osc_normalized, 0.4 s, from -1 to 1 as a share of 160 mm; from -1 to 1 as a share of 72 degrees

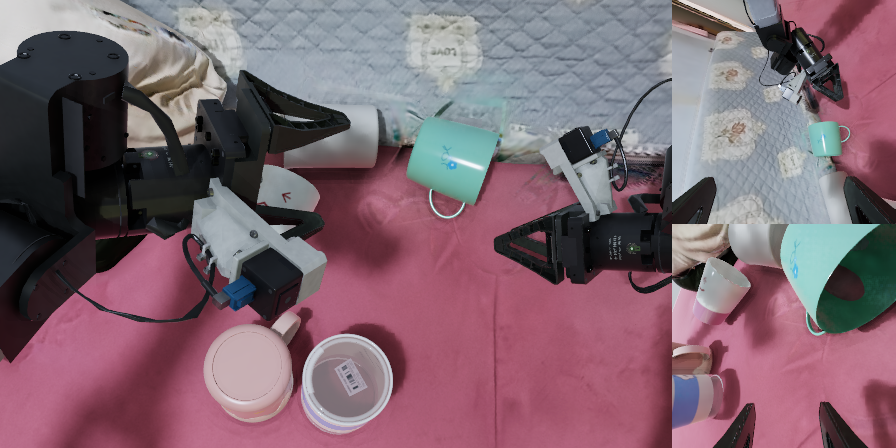R 384 -188 77, 16 82 -55, 52 -54 -66, 46. L 330 11 300, 35 -86 -36, -47 17 -87, 92. Camera 108 -23 744, 38 4 -92, 9 -100 0

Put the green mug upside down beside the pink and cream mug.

[0.164, -0.137, -0.036, 0.064, -0.258, 0.125, 0.00, 0.000, 0.003, -0.002, -0.001, -0.002, 0.002, -1.00]
